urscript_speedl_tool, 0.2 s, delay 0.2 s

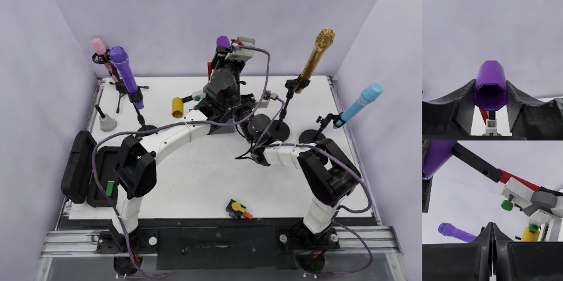R 26 654 578, -39 -26 88, 7 95 31, 0. L 36 531 638, 0 -25 97, 98 21 6, 41. Camera 948, -1 86 51, 100 1 0

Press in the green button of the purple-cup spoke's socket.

speedl(in_tool([-0.001, 0.001, 0.002, -0.01, -0.01, 0.03]), a=5) # right
rq_move(255) # right
speedl(in_tool([0.000, 0.000, 0.000, 0.00, 0.00, 0.00]), a=5) # left
rq_move(255) # left
